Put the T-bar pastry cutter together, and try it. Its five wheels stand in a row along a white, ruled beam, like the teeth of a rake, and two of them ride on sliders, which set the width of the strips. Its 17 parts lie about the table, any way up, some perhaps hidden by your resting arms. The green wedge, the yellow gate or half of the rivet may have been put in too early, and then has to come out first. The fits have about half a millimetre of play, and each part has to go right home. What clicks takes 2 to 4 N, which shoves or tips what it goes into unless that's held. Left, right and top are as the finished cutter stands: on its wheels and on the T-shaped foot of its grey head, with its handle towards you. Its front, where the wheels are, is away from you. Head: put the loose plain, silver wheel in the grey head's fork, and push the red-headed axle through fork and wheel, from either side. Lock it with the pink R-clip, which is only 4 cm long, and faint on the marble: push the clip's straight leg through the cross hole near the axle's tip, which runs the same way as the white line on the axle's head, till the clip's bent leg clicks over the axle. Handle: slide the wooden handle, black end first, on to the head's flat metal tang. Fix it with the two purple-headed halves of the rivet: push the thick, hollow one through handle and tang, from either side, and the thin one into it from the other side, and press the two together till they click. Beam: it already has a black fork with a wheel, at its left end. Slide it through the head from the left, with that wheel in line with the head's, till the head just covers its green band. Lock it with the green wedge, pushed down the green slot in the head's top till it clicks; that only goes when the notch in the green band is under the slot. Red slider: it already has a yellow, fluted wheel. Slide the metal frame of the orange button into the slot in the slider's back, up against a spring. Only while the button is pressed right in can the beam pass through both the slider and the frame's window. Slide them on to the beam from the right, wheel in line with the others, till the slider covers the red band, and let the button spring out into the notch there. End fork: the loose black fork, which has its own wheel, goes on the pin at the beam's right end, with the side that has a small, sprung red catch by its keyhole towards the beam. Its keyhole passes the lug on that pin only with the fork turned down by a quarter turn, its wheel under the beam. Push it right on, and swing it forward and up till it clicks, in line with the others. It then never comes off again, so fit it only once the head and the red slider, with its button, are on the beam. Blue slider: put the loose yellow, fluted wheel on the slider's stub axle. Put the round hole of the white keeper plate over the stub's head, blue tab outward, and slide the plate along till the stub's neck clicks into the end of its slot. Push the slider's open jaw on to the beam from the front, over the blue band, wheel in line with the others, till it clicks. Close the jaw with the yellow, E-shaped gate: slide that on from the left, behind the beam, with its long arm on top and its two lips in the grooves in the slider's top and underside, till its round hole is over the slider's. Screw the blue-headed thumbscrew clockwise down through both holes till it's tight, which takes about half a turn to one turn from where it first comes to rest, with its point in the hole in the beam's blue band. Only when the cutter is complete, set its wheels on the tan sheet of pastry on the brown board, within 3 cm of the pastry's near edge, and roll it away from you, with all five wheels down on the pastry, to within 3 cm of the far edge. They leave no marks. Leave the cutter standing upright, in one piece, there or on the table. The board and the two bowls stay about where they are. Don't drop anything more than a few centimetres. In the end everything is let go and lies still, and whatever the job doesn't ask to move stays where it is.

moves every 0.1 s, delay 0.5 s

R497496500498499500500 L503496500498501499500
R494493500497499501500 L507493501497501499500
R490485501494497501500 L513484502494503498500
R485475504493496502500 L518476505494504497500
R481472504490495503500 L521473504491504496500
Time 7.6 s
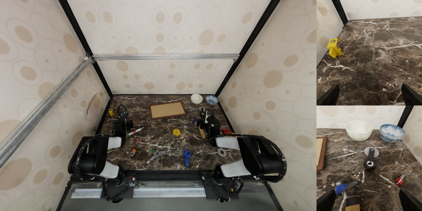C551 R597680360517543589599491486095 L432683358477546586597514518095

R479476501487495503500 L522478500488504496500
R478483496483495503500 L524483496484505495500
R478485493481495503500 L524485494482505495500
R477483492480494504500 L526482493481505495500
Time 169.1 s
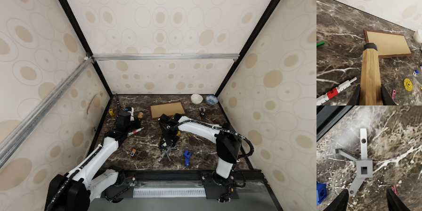C551 R517682308484596478421501562056 L468660345528560575592460497028

R502515492499498497500
R502512494499499497500
R503511493499499496500
R504511493498499496500
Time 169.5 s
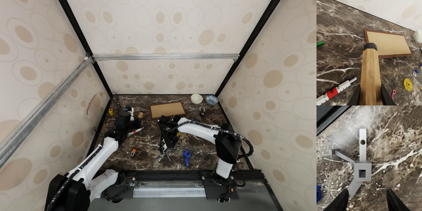C551 R517684308483596480420498560056 L468660345528560575592460497028

R504511492498499496500
R504511492498499496500
R504511492498499496500
R504511492498499496500
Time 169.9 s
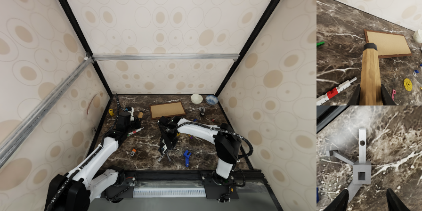C551 R516685308482596480420498559056 L468660345528560575592460497028

R504511492498499496500
R504511494498499496500
R503509496499500497500
R503507498
R502507498
R501506499
R501505499
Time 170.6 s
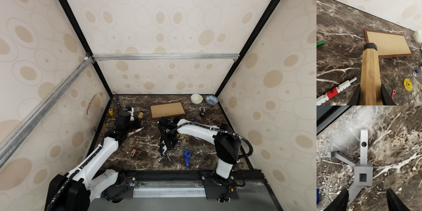C551 R516686306484597479419499558056 L468660345529560575592460497028

R501505499
R501505499
R501505499
R501505499
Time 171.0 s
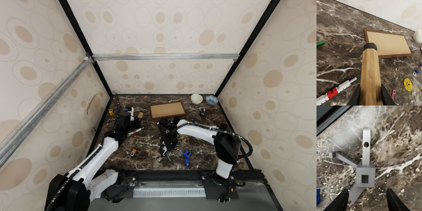C551 R517687306485597480419499558056 L468660345529560575592460497028

R501505499
R501505499
R501503500
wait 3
R499508497499501500500
R499515496500502500500
R499516495
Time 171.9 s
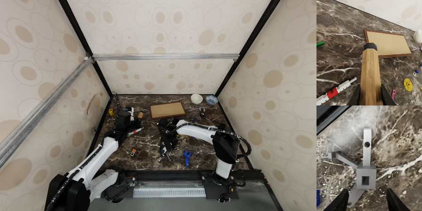C551 R517688306486597479419501558056 L468660345529560575592460497028

R497514496500502500500
R495511499
R495510500501503501500
R496510499
R496509499
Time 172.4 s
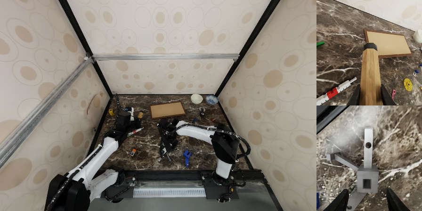C551 R518692304487597478419502559056 L468660345529560575592460497028

R497506500
R497506500
R497506499
R498505499
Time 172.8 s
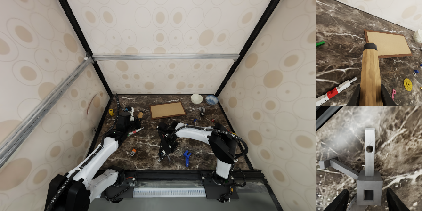C551 R517695304486597479420502561056 L468660345529560575592460497028

R499503499
hold
hold
hold
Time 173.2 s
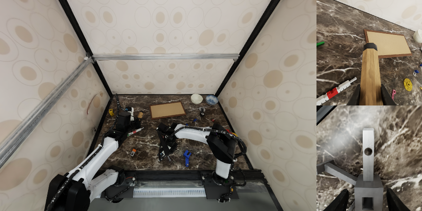C551 R516697303486597479421501561056 L468660345529560575592460497028

R500500500500501500460
R500500500500501500460
R500500500500500500464
R500500500500500500465
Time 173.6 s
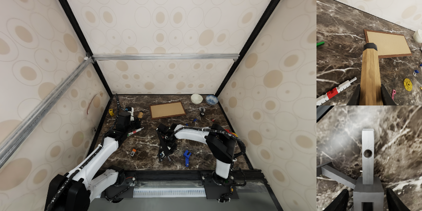C551 R516698303486597479421501561056 L468660345529560575592460497028

R500500500500500500465
R500500500500500500465
hold
hold
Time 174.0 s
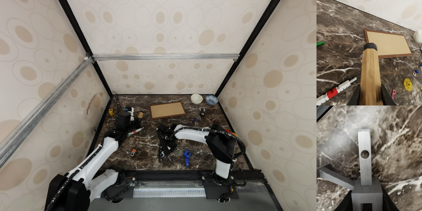C551 R516698303485597480421501562036 L468660345529560575592460497028

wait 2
R500493500
R500487500
R500480500
R500474500
R498468501
R498465501
R498469501
R499475500
R499481500
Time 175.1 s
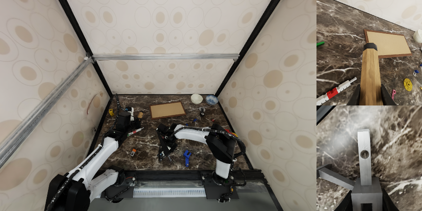C551 R517697303487597479421503562036 L468660345529560575592460497028

R499484500
R498484501501500503490
R497484501501500503490
R497484501501500503490
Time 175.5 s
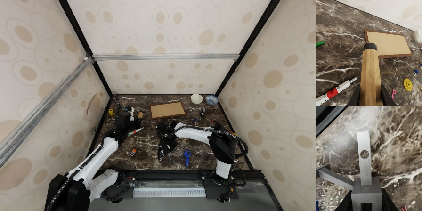C551 R516692303487597479421503562036 L468660345529560575592460497028

R497484501501500503490
R497484501501500503490
R497484502501500503490
R497485502501500503490
R498489501
R499493500
R499495500
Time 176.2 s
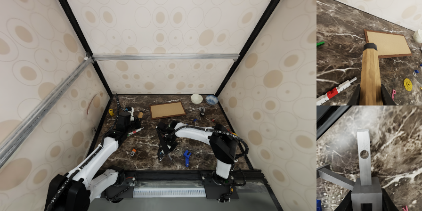C551 R517692303488597478421504562036 L468660345529560575592460497028

R499495500
R498495501
R498495501
R498495500
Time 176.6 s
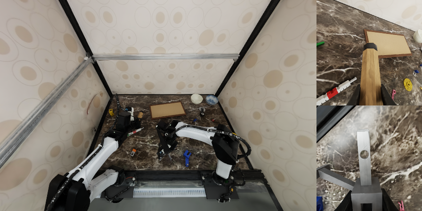C551 R516689303487597479421503562036 L468660345529560575592460497028

R498495500
R498495501
R498495501
R498495501
R498495501
R501489510503501505490 L503500495500504498490
R503485520506502507490 L506501489500507495490
R505479531509503510490 L510502482500512492490
R508479540511504512490 L512506477499514491490
R508483540512503511490 L514507477499515491490
R508484540513502511490 L517506477499517490490
R507485540513502511490 L518506477500518490490
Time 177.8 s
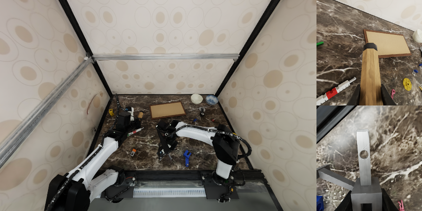C551 R516687304485597480422500562036 L469659345532559574591458494028

R507485539512502510490 L517505478500517490490
R507483542513502511490 L519503478501518490490
R506482542514502512490 L520501479502518489490
R504481541513502513490 L520500480503517489490
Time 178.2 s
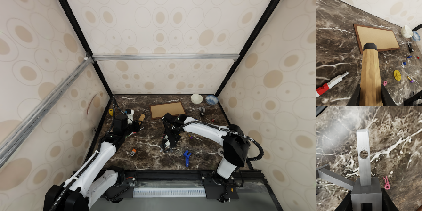C551 R519679316473596491426485566036 L471659338546555570585449485028

R502479542514502514490 L521500480503517489490
R502478542514502514490 L522499480503518488490
R501478541514501514490 L521498482503517489490
R501475543514502514490 L525498485503517488490
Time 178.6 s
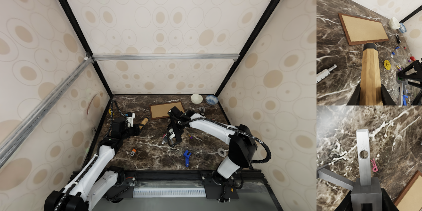C551 R523675328465594503431472567036 L476661332561551561576441474028

R500473543515501515490 L527499487502517488490
R499472543515501515490 L527500489502516489490
R497475534513500512490 L522498490502513491490
R495477529512500511490 L521496497503510493490
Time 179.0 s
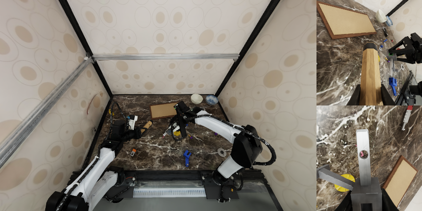C551 R526669339456589514438458566036 L482661326574543552564433463028

R494479525511500510490 L520496502502507494490
R496481524510500509490 L520499504501506496490
R497482523510500508490 L517497505502504496490
R496483521509500507490 L514494507503503497490
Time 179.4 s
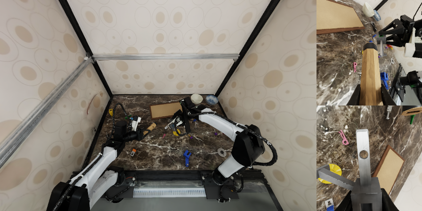C551 R529665349449583524445447564036 L488661324584536542553428456028

R496484520509500507490 L512493508503502497490
R496486517508500506490 L510493509503501498490
R496488515507499505490 L510493509503501498490
R496489513506499505490 L509494510503500499490
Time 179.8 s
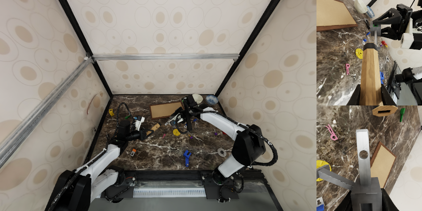C551 R529663353445579528448442563036 L493662324587533536548425453028

R496489512506499504490 L508495509503500499490
R496490512506500504490 L506495507
R496490512506500504490 L504496505
R496491512506500504490 L503496504
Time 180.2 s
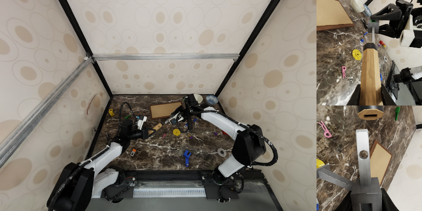C551 R529661355444577530449439561036 L496662326588531535545425452028

R496491512506500504490 L503497504
R496491512506500504490 L503497504
R496491512506500504490 L502497504
R496491512505500504490 L502497503
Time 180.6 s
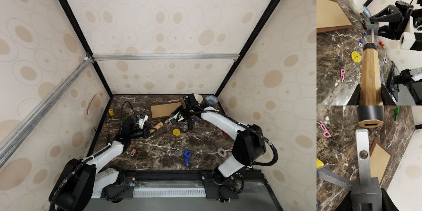C551 R529661355443577530449439561036 L498661327589530535545425452028

R497492510505500503490 L502497503
R498493509504500503490 L502497503
R498494509504500503490 L502497503
R498494509504500503490 L502497503
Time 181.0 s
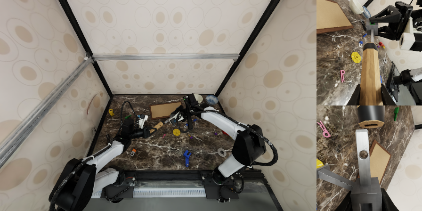C551 R529661355443576530450438560036 L498661327589530535545425452028

R498493509504500503490 L502497503
R498494508504500503490 L502497503
R498494508504500503490 L502498503
R498494508504500503490 L502499502
R498494508503500503490
R498495507503500503490
R498496506503500502490
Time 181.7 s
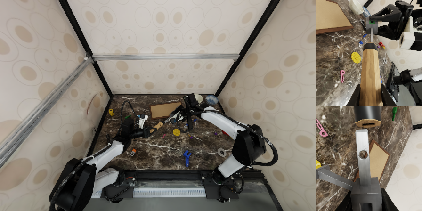C551 R529660356442576531450437560036 L498661328589530536545425451028

R498496506503500502490
R498497505
R498497505
R499497504
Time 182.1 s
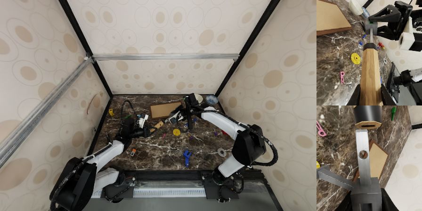C551 R529660356442575532451436559036 L498661328589529536545425451028

R499497504
R499497504
R499498504
R499498504
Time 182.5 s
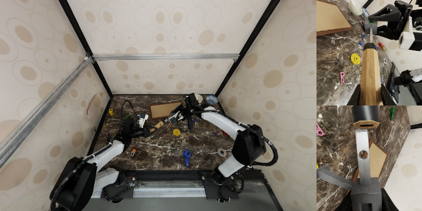C551 R528659357441574533451436559036 L498660328589529536545425451028

R499497504
R499497504
R499498504
R499497504
R499498504
R499497504 L502502498501500499490
R499498504 L504503497502499499490
R499498504 L504505496
R499498504 L501507495
R498498504 L498508496
R498497504 L498507497498498499490
R499498503 L498508496497498499490
R499499502 L498508496497499499490
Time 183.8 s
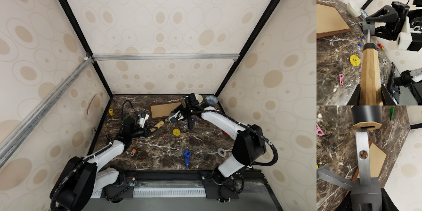C551 R528659357441574533451436559036 L500659328589527536544427447028

R499499502 L498508496497499500490
R499499502 L498508496497499500490
R499499502 L498508496497499500490
R499499502 L498508496497499500490
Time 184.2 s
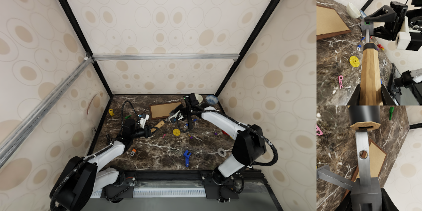C551 R528659357441574533451435558036 L500659328589526538544427447028

L498508496497499500490
L498508496497500500490
L498508496497500500490
L498507496
L498506496
L498506496
L498506497
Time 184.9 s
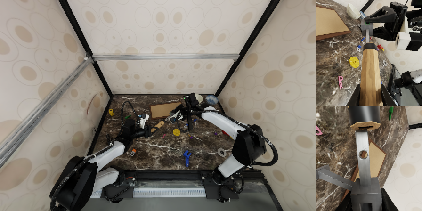C551 R528659357441573533451435558036 L500660328589526538544427447028

L498506497
L499506497
L498506497
L498506497
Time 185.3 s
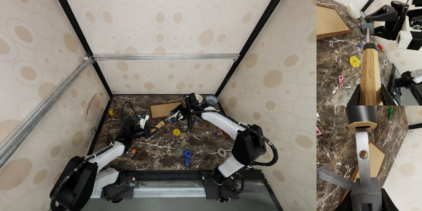C551 R528659358440573534452434558036 L500660328589526538544427448028

L498506496
L498506496
L498506496
L498505497
L498505497
L499504497
L499504497
L499504497
L499502500499500501490
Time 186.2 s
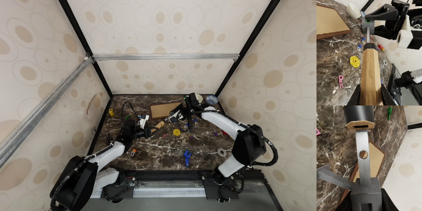C551 R528658358440573534452434557035 L500660328589526538544427448028

L499500503500500501490
L499500503
L499500503
L499499502
L499498502
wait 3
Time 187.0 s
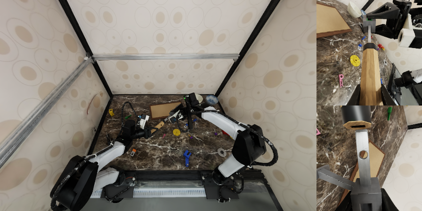C551 R528658358440573534452434557035 L500661328589527538544427448028

L500499501500500501490
L499499502500499500490
hold
hold
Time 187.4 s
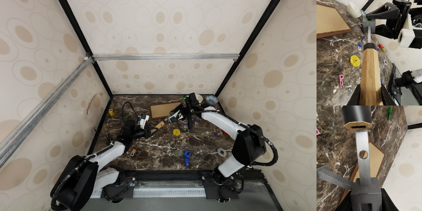C551 R528658358440573534452434557035 L500661328589527538544427448028

hold
hold
hold
hold
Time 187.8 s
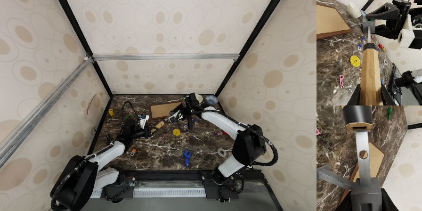C551 R528658358440573534452434557035 L500661328588527538545427448028

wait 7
L501500501
L502500502
L502500502
L502501502
L502499501
L502499501
L502498501
L502499501
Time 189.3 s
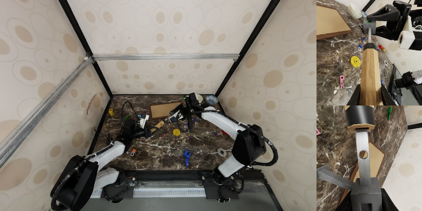C551 R528658358440573534452434557035 L500661329588527539545427449028

L502499501
L502499501
L502498500
L502498500
L502499500
L502499500
L502498500
L502498500
L503498499
L503498499
L503498499
L502498500
L502498500
L502498500
L502498500
L501498500
L501498500
L501498500
L502498500
L502498500
L501498500
L501498500
L502498499
L504498498
L503498499
L503497498
L503497499
L503498498
L503497498
L503497498
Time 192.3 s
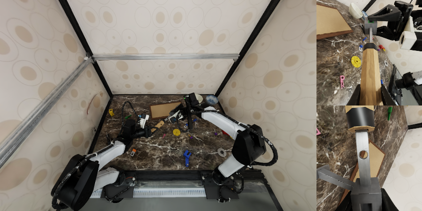C551 R528659358440573534452434558035 L500661329588527539545427449028

L503497498
L503497498
L502497498
L502497498
L502498499
L502498499
L502498499
L502498499
L502498499
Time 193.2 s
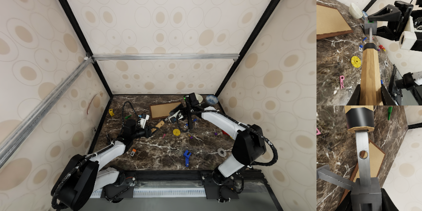C551 R528659358440573534452434558035 L500661329588527539546427449028

L502498499
L502498499
L501498499
L500498500
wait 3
L501499502
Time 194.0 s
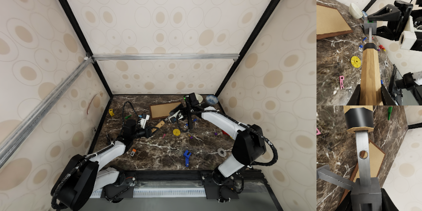C551 R528659358440573534452434558035 L500661329588528539546427449028

L502500504
L502500503
L502501503
L501501502
L501501502
L501501502
L501501502
L501501502
L501501501
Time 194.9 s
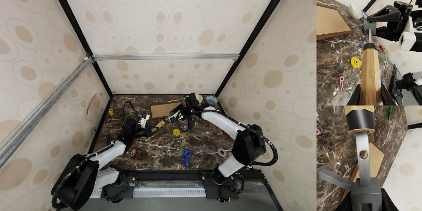C551 R528659358440573534452434558035 L501661330588527539545427449028

L501500501
L501500501
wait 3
L505500505
L509499509
L508499508
L508499508
L507500507
L508499508
L505499505
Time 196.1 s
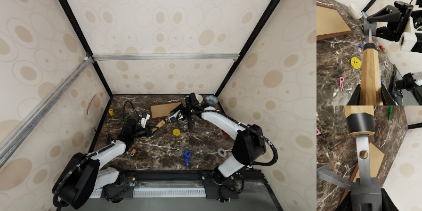C551 R528659358440573534452434558035 L502661331588527539545427449028

L504499505
L505500505
L507499507
L506499507
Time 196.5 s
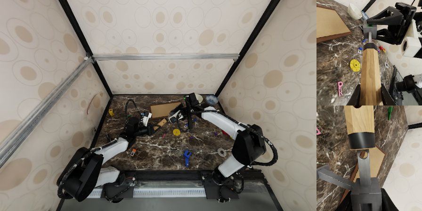C551 R528659358440573534452434558035 L505661333588527538545427449028

L504499505
L502500503
hold
hold
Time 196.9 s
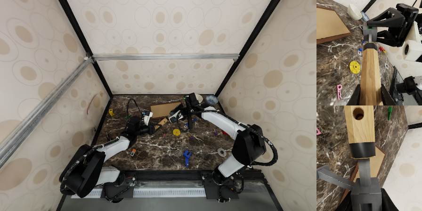C551 R528659358440573534452434558035 L506660335588527538545427449028

hold
L502500503
L504499505
L506499506
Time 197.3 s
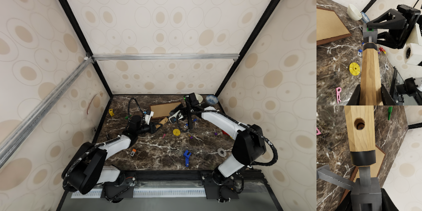C551 R528659358440573534452434558035 L507660336588527538545427449028

L506499506
L506499506
L506499506
L507499506
L507499506
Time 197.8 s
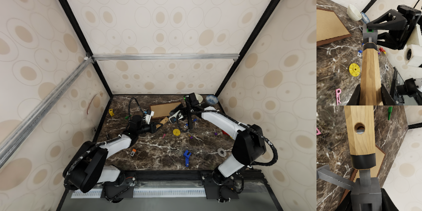C551 R528659358440573534452434558035 L508660337588527538545427449028

R498500498 L508499507
R496500497 L508498507
R494499496 L509498508
R493499495499497501490 L509498508
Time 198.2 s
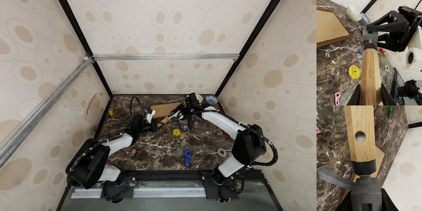C551 R529659359441573535452434558035 L510660338588527538545427448028

R491498493498496502490 L507497507
R489498492498496503490 L505497505
R487498491498495503490 L504497504
R487498491498495503490 L504497504
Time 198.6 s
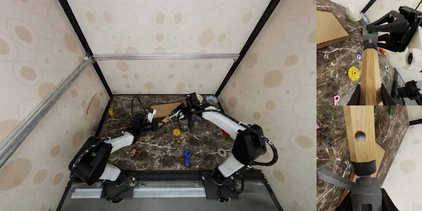C551 R531659360443574537452434558035 L511661339589527537544427448028

R487497491498495503490 L504497504
R487498491498495503490 L504497504
R487498491498495503490 L503497504
R487497490498495503490 L503497503
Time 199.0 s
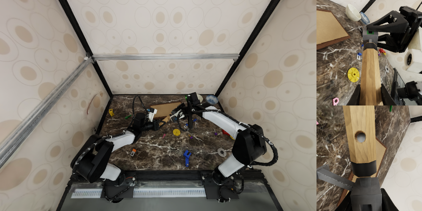C551 R532659360444574538453434559035 L512661340589528537544427448027

R486497490498495504490 L502497503
R486497490498495504490 L502497503
R486497490498495504490 L502497503
R486497490497495504490 L502497503
R486497490498495504490 L502497503
R486497490498495504490 L502497503
